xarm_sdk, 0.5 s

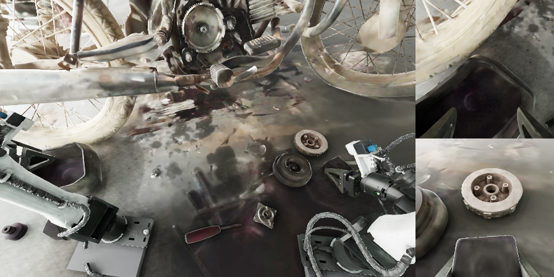R 234 -340 29, 72 42 -55, 50 -87 -1, 56. L 148 522 139, 55 -31 -78, -35 -93 12, 69. Camera -76 0 550, 60 11 -79, 11 -99 -5
right.set_servo_cartesian([234.0, -340.2, 28.8, -178.8, -56.8, 29.0])
right.set_gripper_position(506)
left.set_servo_cartesian([147.6, 522.3, 138.6, 171.5, -38.3, -15.4])
left.set_gripper_position(628)

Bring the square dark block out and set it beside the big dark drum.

right.set_servo_cartesian([233.9, -340.5, 30.0, -179.2, -56.7, 29.1])
right.set_gripper_position(140)
left.set_servo_cartesian([147.7, 522.2, 138.8, 171.5, -38.2, -15.4])
left.set_gripper_position(634)
